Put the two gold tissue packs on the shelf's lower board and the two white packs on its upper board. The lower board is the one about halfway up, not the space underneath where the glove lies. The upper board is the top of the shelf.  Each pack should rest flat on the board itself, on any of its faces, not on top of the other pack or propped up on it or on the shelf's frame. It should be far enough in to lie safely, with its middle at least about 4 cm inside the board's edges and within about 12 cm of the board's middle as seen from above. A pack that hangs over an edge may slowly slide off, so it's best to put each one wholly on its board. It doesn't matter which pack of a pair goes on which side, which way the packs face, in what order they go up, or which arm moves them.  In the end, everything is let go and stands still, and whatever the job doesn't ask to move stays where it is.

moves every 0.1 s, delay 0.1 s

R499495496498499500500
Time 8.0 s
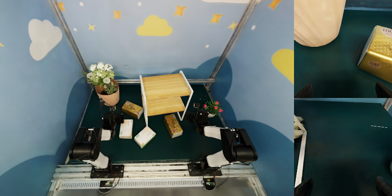C551 R597704380507555584600495495091 L445708376501549587600496501092

R498490493496498500500
R499480487499496500500
R500470484503495501500
R503479470503495501500
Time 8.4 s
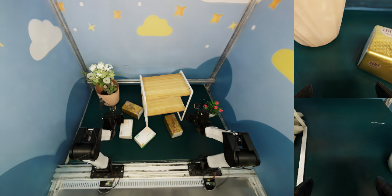C551 R597700376505556583600495497091 L445708376501549587600496501092

R504497455500496501500
R500514446495498500500
R496517448493500500500
R485503459495501500500
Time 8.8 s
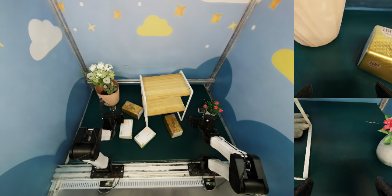C551 R599699362504555583600496498091 L445708376501549587600496501092

R475493466496501499500
R463486468496499498500
R460485467496499496500
R461481463498497495500
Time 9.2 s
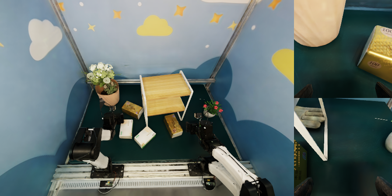C551 R587696352498556583600495506091 L445708376501549587600496501092

R464477460501496495500
R469476460504495496500
R471476463505495496500
R476481472505496497500
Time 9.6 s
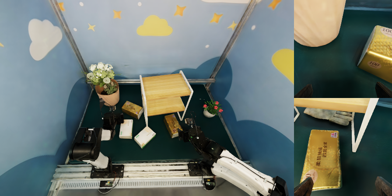C551 R567689337482554582596491527091 L445708376501549587600496501092

R478486480505496498500
R491500491503500497500
R501509498502503497500
R505506502502505498500
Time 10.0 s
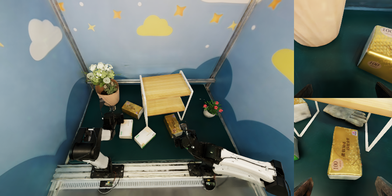C551 R560689331478555581593487534091 L445708376501549587600496501092

R505503503503504500500
R502498503503503501500
R502496503503502502500
R501496502503502501500
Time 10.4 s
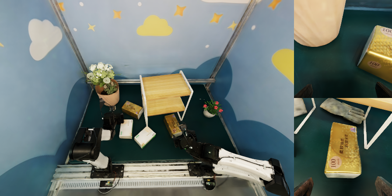C551 R561691331481555581593485532091 L445708376501549587600496501092

R502496502503502501500
R502497502
R501498501
hold
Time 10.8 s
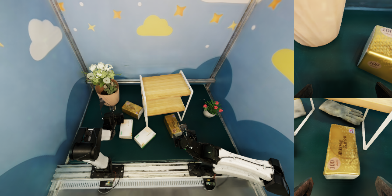C551 R561690331482554582594485531091 L445708376501549587600496501092

hold
hold
hold
R490501511504500495500
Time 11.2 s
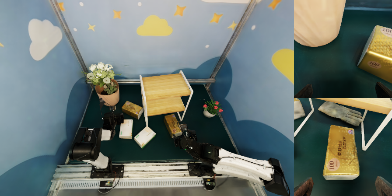C551 R561690332482553583594485530091 L445708376501549587600496501092

R480503521508500489500
R479512524507499485500
R483517523505498485500
R492511518504498492500
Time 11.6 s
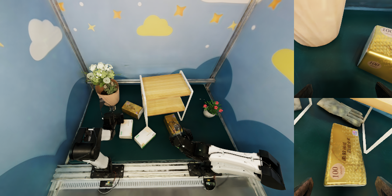C551 R557695335489553584591471531091 L445708376501549587600496501092

R500508515503499496500
R502506509501498501500
R501506505498497505500
R498503504496496513500
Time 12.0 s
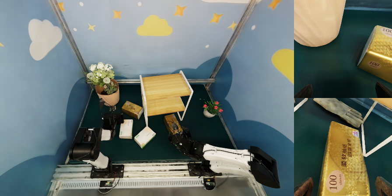C551 R558699340491551585590467529091 L445708376501549587600496501092

R496500504495496521500
R495499506497497526500
R493500507498497528500
R493512505498497523500
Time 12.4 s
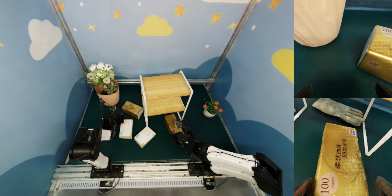C551 R560700341482551584595487528091 L445708376501549587600496501092

R494522504498498518500
R495530499496497509500
R495532496495497504500
R493517498497497503500
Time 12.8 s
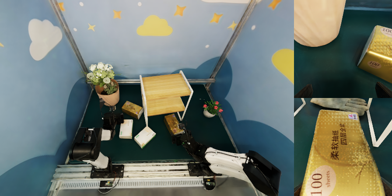C551 R562712340479555581596495528091 L445708376501549587600496501092

R491501502500497505500
R491493504502498506500
R492494503501498505500
R494496501500498504500
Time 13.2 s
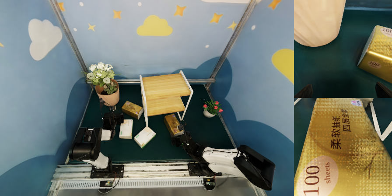C551 R561713341478554581596497529091 L445708376501549587600496501092

R495498500499498503500
R496499501
R497499501
R498499501
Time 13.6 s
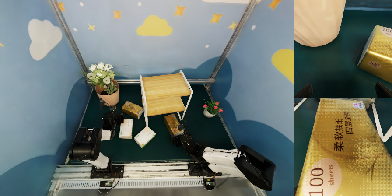C551 R560713340476554580595499530091 L445708376501549587600496501092

R498499501
R498499501
R499499501
R499499501
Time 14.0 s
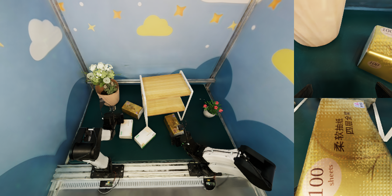C551 R560713340475555580595500530091 L445708376501549587600496501092

R499499501
hold
R499498501
R499498501
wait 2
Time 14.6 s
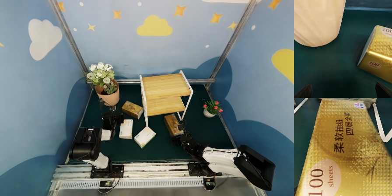C551 R560712341475554580595500530091 L445708376501549587600496501092

hold
hold
R501501499500500499460
R501501499500500499460
R501501500500500499460
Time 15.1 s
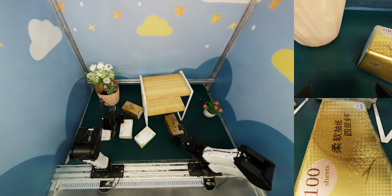C551 R560712341475554580595500530075 L445708376501549587600496501092

R501501500500500499460
R501500500500500499460
R501500499500500499460
R509500495497503496490
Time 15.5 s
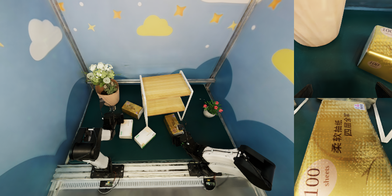C551 R560712341475554580595500530075 L445708376501549587600496501092

R517499491494505492490
R520487488496510494490
R519477487500513497490
R516476478503512498490
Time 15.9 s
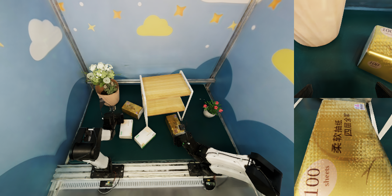C551 R562708338479557580596499527075 L445708376501549587600496501092

R516481470504511497490
R515479468506509496490
R517472473508509496490
R517453485512510498490
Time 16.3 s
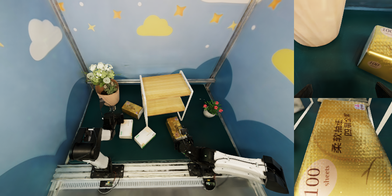C551 R560701326478555581596498528075 L445708376501549587600496501092

R517439494516511500490
R517430501517512502490
R517428504518512502490
R510434504517509501490
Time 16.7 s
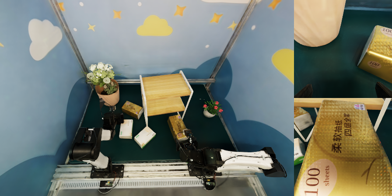C551 R560681323478545587597501524075 L445708376501549587600496501092

R502441502515506499490
R504457505512506498490
R509468510511507499490
R513481510509507499490
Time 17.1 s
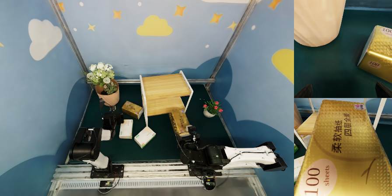C551 R558668323480537590598501521075 L445708376501549587600496501092

R511486508508505499490
R507488506507504499490
R506490505506503498490
R506490505506504499490
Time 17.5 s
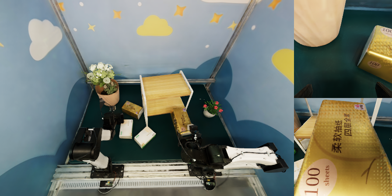C551 R560667324481536591598500520075 L445708376501549587600496501092

R506490504506504500490
R505491504505503500490
R504493503504502500490
R502495502
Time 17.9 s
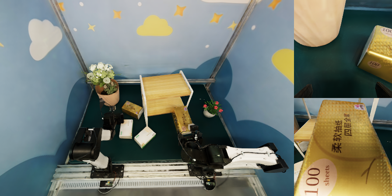C551 R561665325484532593598499518075 L445708376501549587600496501092

R500497501
hold
hold
hold
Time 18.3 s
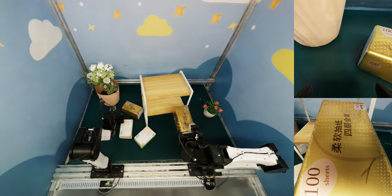C551 R561664325484531594599499517075 L445708376501549587600496501092

hold
R490499508499496501490
R480497516499492502490
R479499530499492503490
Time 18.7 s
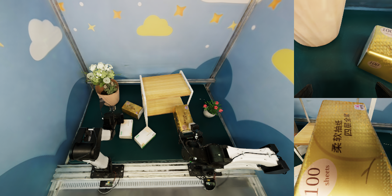C551 R561662328486530594599500514074 L445708376501549587600496501092

R477503538500490501490
R475505546500490500490
R471505550500488500490
R469504550501488502490
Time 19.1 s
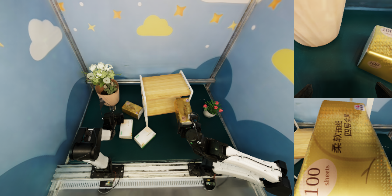C551 R562663344493531595600498508075 L445708376501549587600496501092

R470503548501487503490
R470500542502487505490
R471495539503488506490
R471490534504488508490
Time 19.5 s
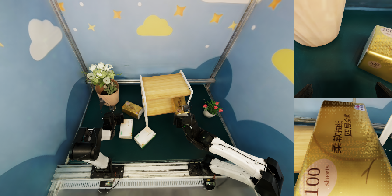C551 R560670359494536593599493509075 L445708376501549587600496501092

R473486532505489509490
R476487527506490509490
R478490522505491508490
R479494516504492507490
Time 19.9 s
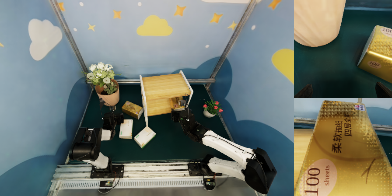C551 R557670368492535593599495510075 L445708376501549587600496501092

R481498511503492505490
R483499506502492505490
R485498503501492504490
R486498501501492504490
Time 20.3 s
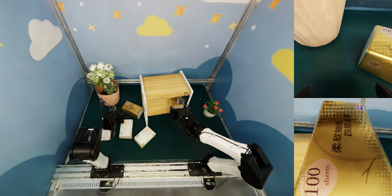C551 R556670370491534594599496511075 L445708376501549587600496501092

R486498500501493504490
R486498500501493504490
R487498500501493504490
R488498500501493504490
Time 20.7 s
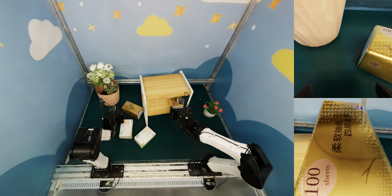C551 R555670371489533594599497512075 L445708376501549587600496501092

R490499500501495503490
R494499500501497502490
R497500500
hold
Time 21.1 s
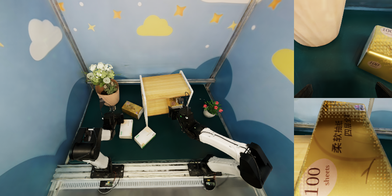C551 R553669371484532593599500517075 L445708376501549587600496501092

hold
R501502499
R501503499
R502503499
R502502499
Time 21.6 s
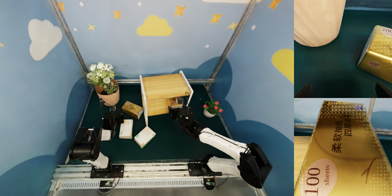C551 R553669371484532593599500517075 L445708376501549587600496501092

R501501499
hold
hold
R502500500500501500517
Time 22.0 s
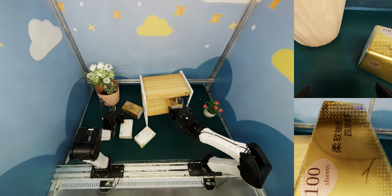C551 R553669371484532593599500517075 L445708376501549587600496501092

R502500500499501500517
R502500500499500500515
R501502499
R501502499
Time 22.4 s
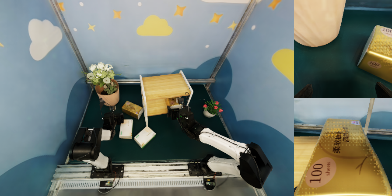C551 R553669371484531594599500517091 L445708376501549587600496501092

R501502499
R504504490498501498500 L499499495496499500500
R508505481497502498500 L498497489491498501500
R510506472497503497500 L500486483491497502500
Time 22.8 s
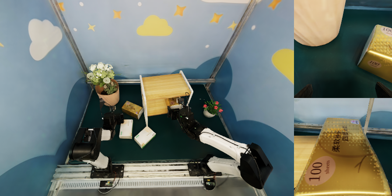C551 R554668369485531594599500516091 L445708375500551586600497502092

R511511466496503497500 L501475480493496502500
R509514462495501496500 L507481465491496503500
R508515460494499496500 L509491452488495504500
R511516463493496495500 L513496436486495506500
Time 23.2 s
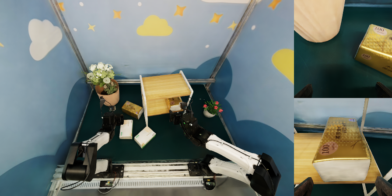C551 R555667359484531594598500517091 L447701368498555583600499503092

R516517467492493495500 L512501424485494507500
R530521477490493494500 L511500419486497509500
R538525484488492494500 L508499419488498510500
R552524488488495495500 L505500427490500510500
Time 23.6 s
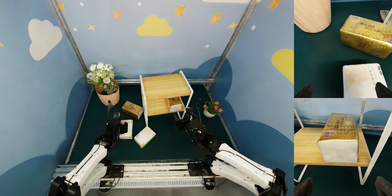C551 R565665351481533592598501520091 L459693345500560580600505497092

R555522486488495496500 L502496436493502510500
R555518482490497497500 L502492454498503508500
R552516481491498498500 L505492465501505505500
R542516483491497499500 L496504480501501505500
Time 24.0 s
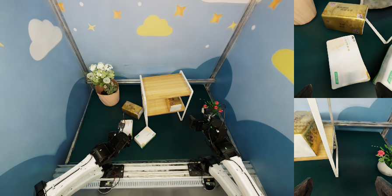C551 R592665348494535593600499506091 L467693327508564577597512481092

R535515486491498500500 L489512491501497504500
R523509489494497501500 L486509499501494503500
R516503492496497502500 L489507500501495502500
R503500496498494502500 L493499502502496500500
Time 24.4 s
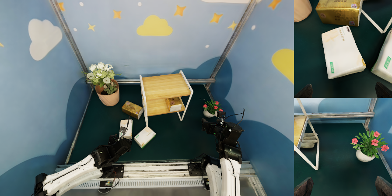C551 R607669344504542591600499496091 L466696325506565576597515479092

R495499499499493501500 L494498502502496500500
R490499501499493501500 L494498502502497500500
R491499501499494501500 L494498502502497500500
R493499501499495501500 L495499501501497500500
